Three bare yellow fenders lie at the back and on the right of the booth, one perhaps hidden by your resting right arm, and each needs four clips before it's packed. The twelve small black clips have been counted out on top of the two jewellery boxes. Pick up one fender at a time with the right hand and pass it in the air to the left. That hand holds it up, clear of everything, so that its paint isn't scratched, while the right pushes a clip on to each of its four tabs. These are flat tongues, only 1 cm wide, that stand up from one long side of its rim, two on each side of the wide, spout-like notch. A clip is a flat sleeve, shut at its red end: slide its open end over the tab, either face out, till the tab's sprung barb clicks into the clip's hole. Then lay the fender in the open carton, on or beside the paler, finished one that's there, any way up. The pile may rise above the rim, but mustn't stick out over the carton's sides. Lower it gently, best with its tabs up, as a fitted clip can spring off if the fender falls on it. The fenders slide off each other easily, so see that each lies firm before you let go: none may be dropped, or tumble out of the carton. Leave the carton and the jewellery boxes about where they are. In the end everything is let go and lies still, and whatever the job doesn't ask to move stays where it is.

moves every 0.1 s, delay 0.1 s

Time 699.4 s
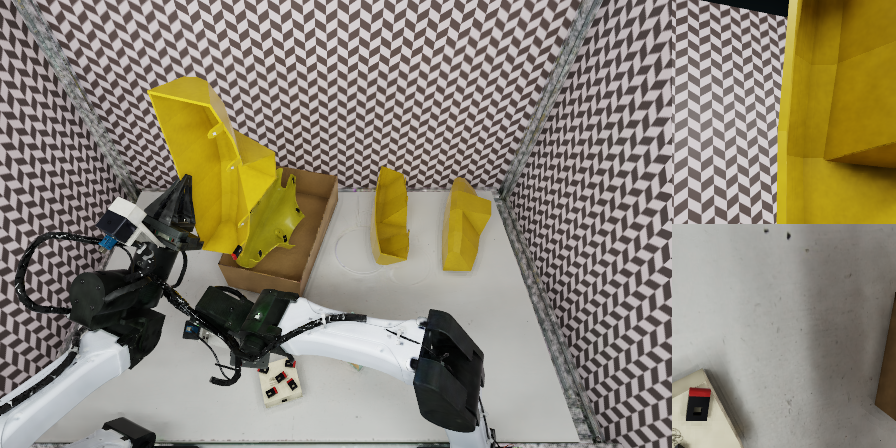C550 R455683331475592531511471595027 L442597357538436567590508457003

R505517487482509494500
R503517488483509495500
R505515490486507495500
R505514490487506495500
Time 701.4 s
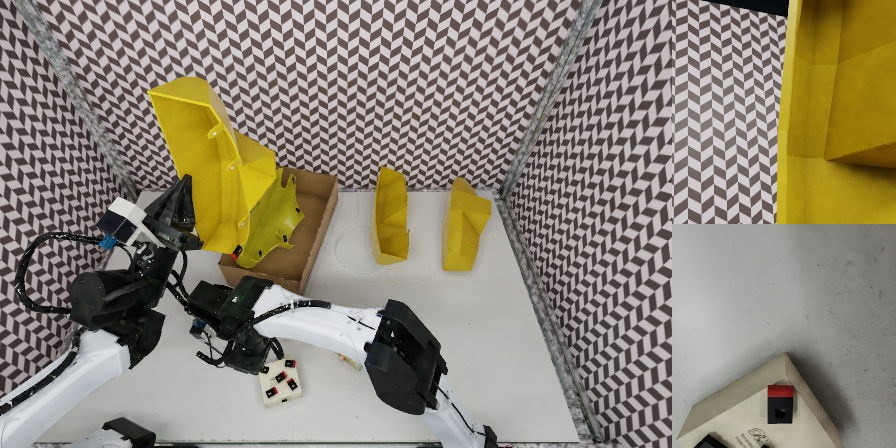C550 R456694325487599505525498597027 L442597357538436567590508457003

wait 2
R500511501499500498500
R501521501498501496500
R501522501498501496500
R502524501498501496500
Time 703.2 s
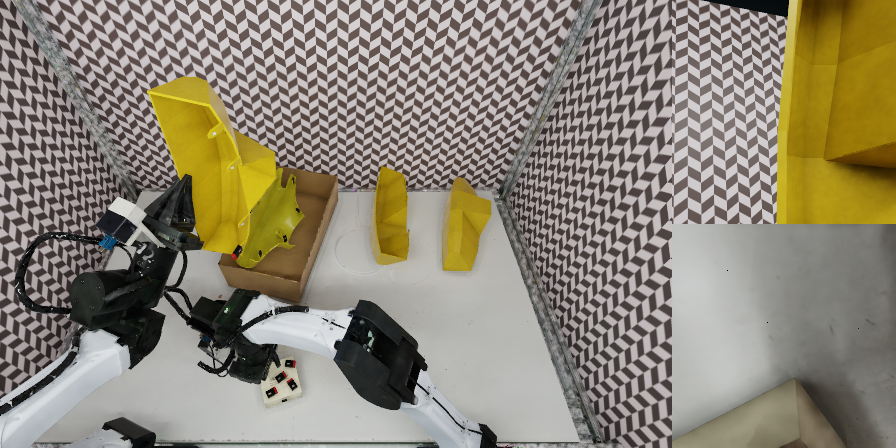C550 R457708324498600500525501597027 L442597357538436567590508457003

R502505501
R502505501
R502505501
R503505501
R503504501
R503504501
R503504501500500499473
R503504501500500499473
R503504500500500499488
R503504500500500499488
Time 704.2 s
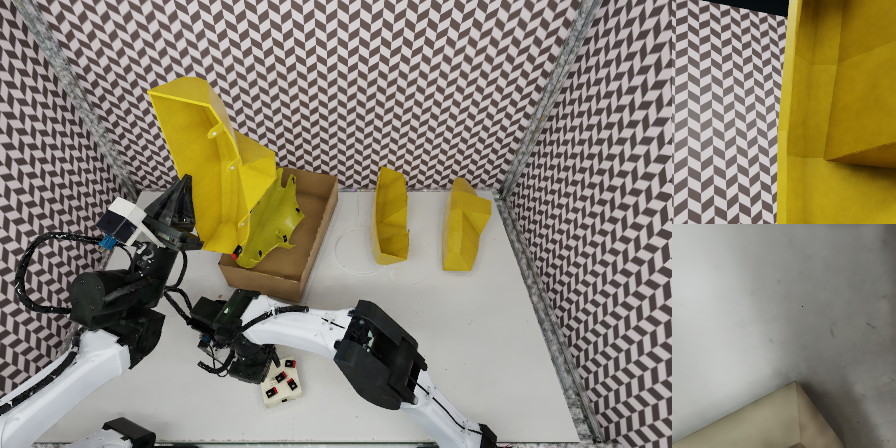C550 R457708324498600500525501597013 L442597357538436567590508457003

R503504500500500499488
R500496501500500501490
R498490501501500502490
R497478501502500505490
R495467503504500508490
R496455503507497509490
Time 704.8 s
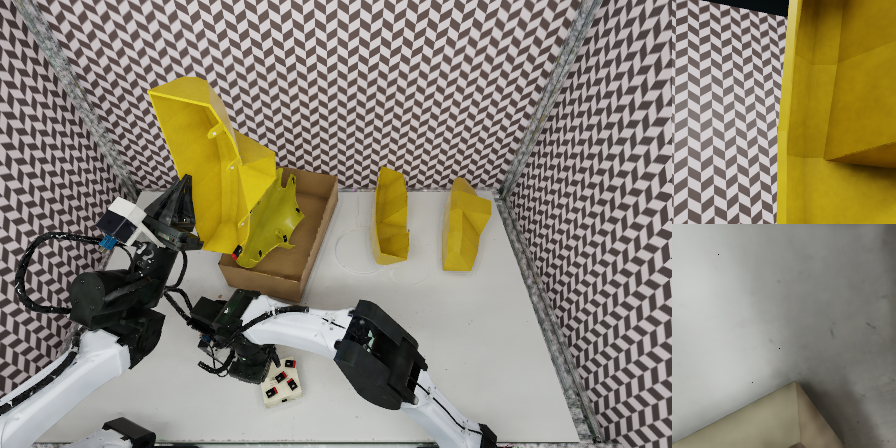C550 R457708324498600500525501597013 L442597357538436567590508457003

R497442503511495510490
R499435504517491512490
R503436506521488512490
R505440505524485512490
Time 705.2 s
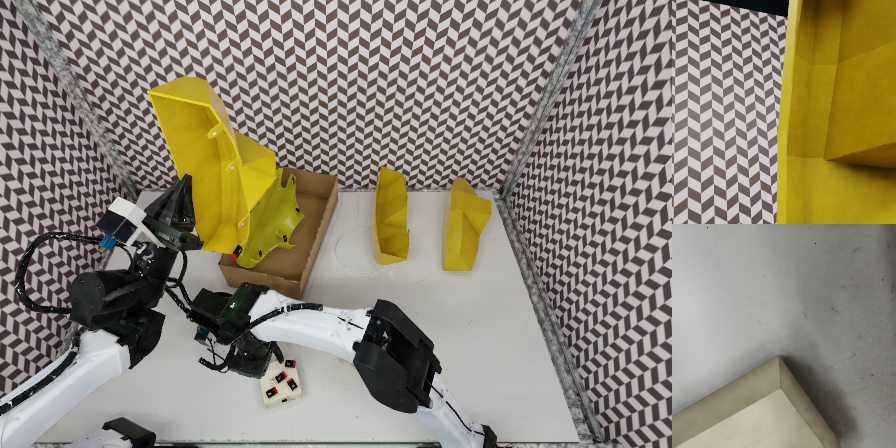C550 R459696326490599510522493597013 L442597357538436567590508457003

R501442508526484512490
R499442511528484513490
R498441513529485514490
R498440512529485514490
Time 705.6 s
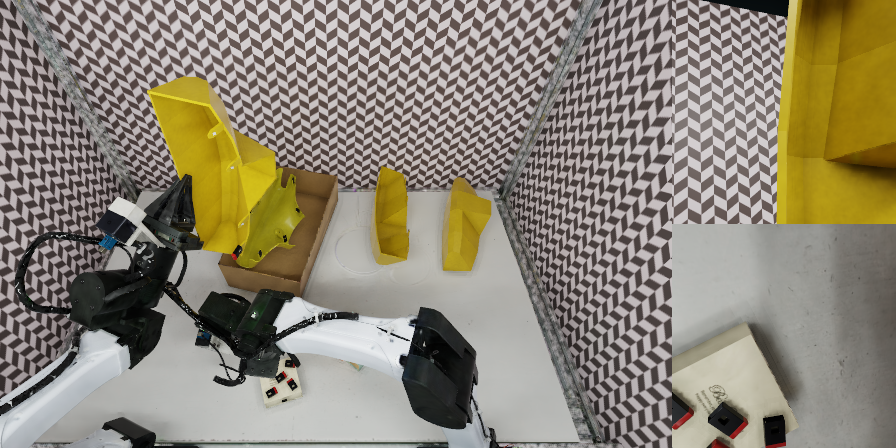C550 R462685327481594528509473596013 L442597357538436567590508457003

R497437512529485515490
R496436512529485515490
R497436512530485515490
R497435511530485515490
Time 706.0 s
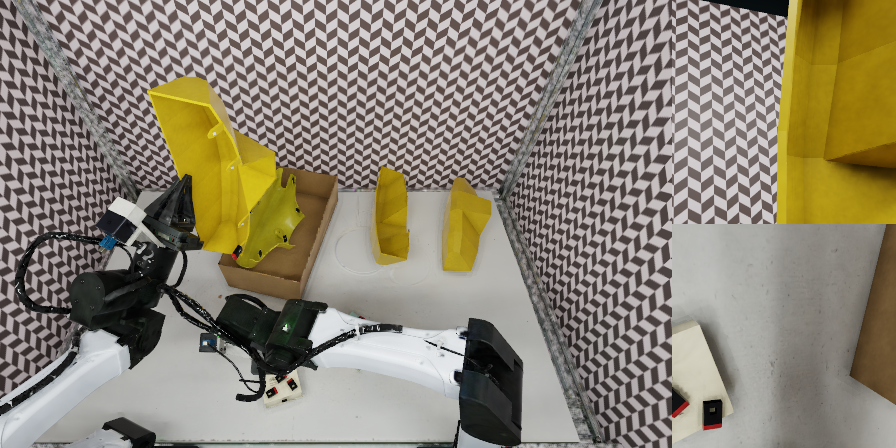C550 R464674329468583545498452588013 L442597357538436567590508457003

R497434511530485515490
R497432511530485516490
R498431511530485516490
R498430511530486516490
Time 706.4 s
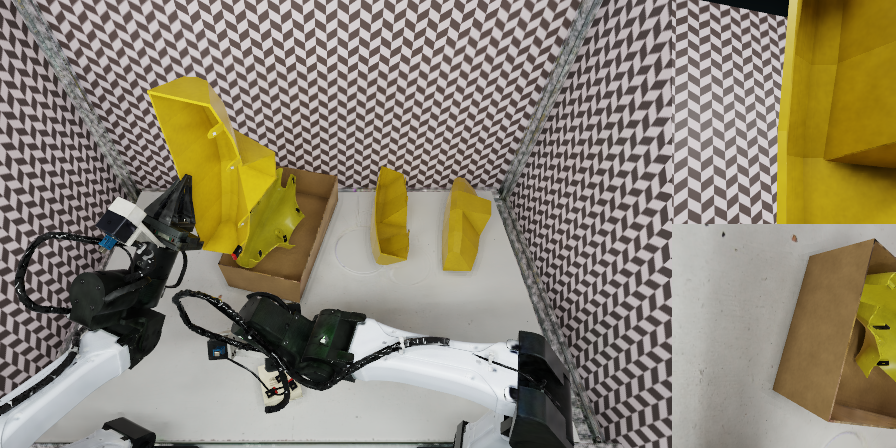C550 R466663332453568556490433573013 L442597357538436567590508457003

R498428510530486517490
R499427510530486517490
R501427509530486517490
R501425507529485518490
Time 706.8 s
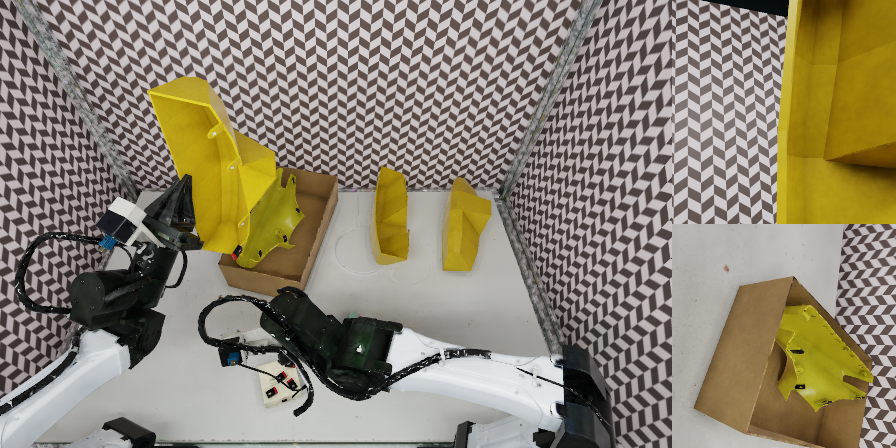C550 R467651335441549563488416554013 L442597357538436567590508457003

R501424504529484518490
R501424502530483518490
R502423499530482518490
R502423497531482518490
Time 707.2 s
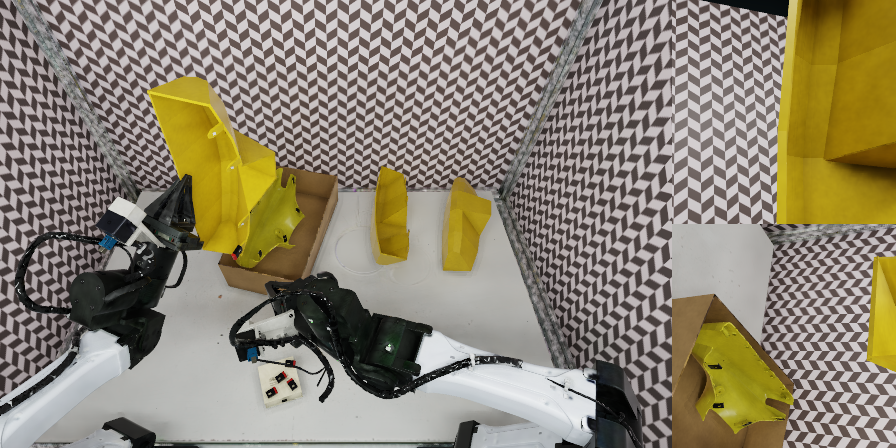C550 R469639338429530563490406532013 L442597357538436567590508457003

R503422495531482518490
R504424493531482517490
R506425491530482517490
R505437488523486514490
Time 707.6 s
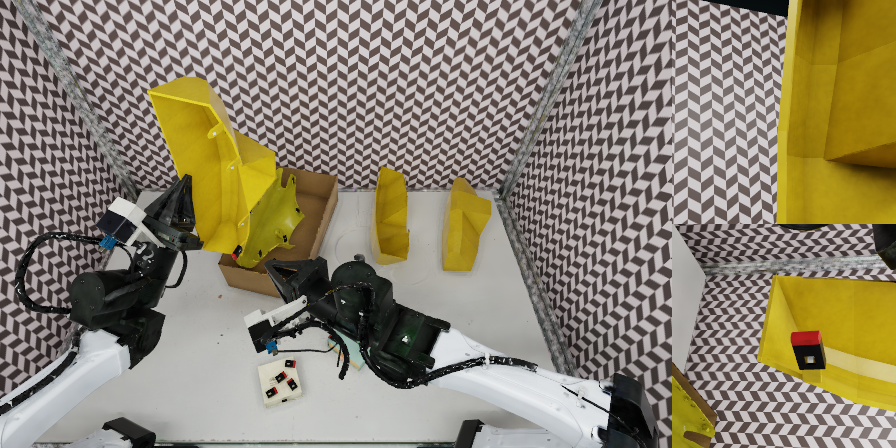C550 R469627341418510557495401510013 L442597357538436567590508457003

R504449485517490512490
R503458484512493510490
R504463487510495509490
R505465489509497509490
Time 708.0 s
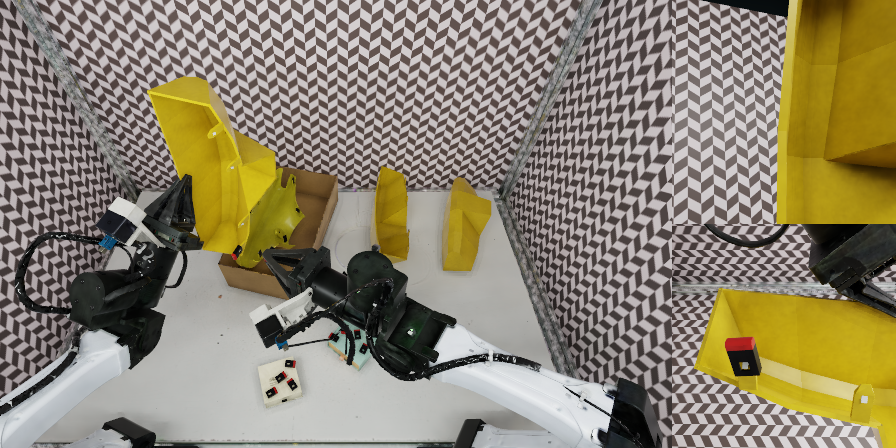C550 R469623340415503552498400502013 L442597357538436567590508457003

R506466489508497509490
R506471491507498508490
R504479494504499505490
R501490498502500502490
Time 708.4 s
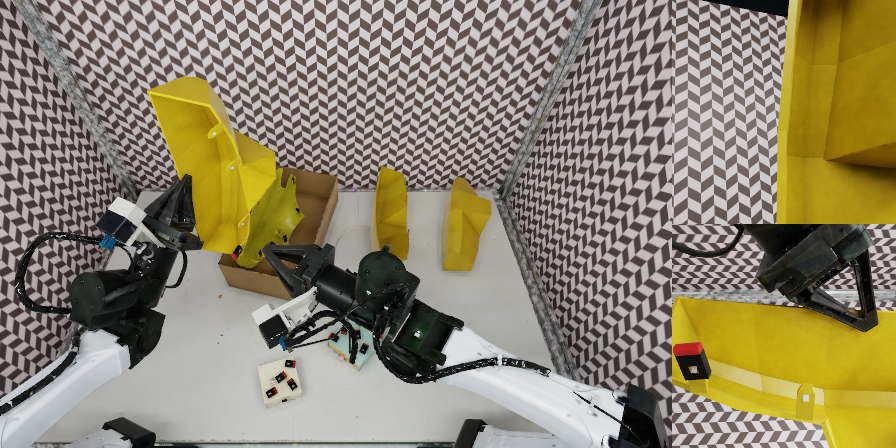C550 R471615338414493550506400496013 L442597357538436567590508457003

R499497500
R499498500
R499498501
hold
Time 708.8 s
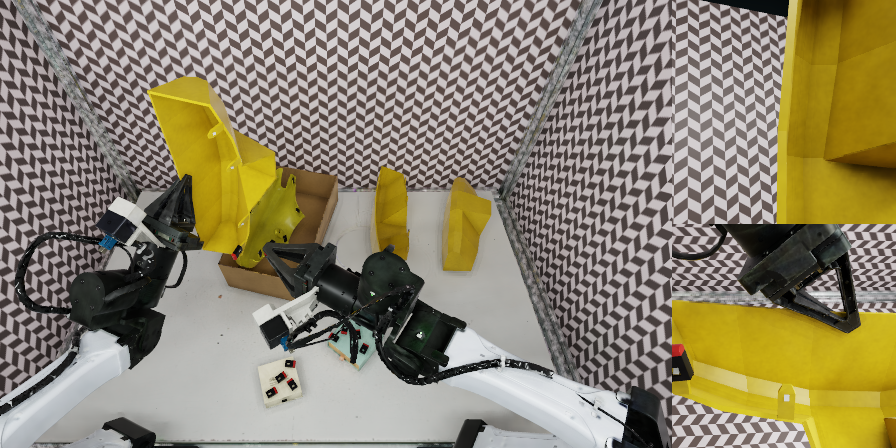C550 R471614337413492550506400495013 L442597357538436567590508457003

hold
R499503501
R485504499499499499490
R475503497
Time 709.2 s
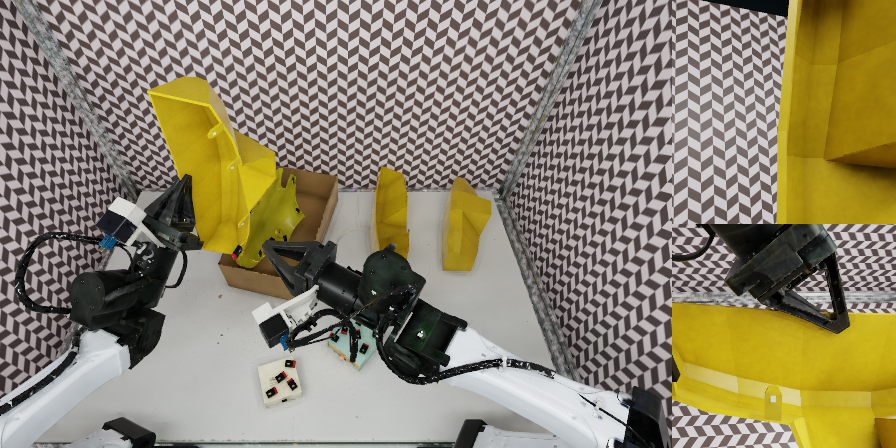C550 R470613337413492549507400495013 L442597357538436567590508457003

R474502498
R480499504
R485494509501503503490
R487492510501503503490
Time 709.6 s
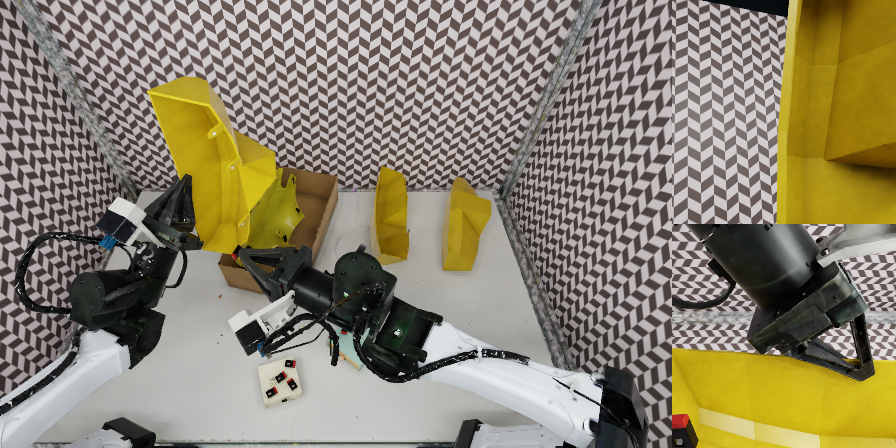C550 R461615336412495547504400497013 L442597357538436567590508457003

R488493509501502503490
R493494506501502503490
R495494507501502503490
R496494508501502502490
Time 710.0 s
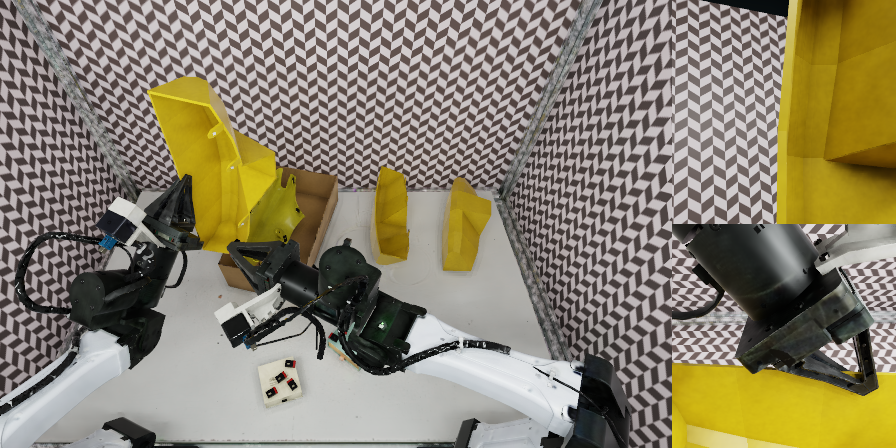C550 R457615338412494547505400496013 L442597357538436567590508457003

R496494510
R497495511
R497497511
R498498509
